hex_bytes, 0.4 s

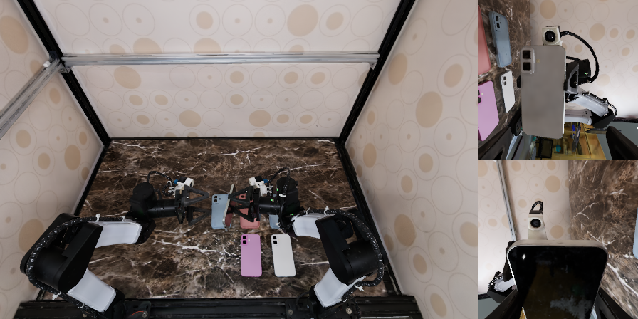R -13 734 424, -98 14 15, 13 99 -8, 71. L -101 705 402, 99 4 12, 3 -100 6, 94. Camera 900, 1 77 64, 100 -1 0

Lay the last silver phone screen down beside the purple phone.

7E37E08408A480787272E8008028047FB7F5805000
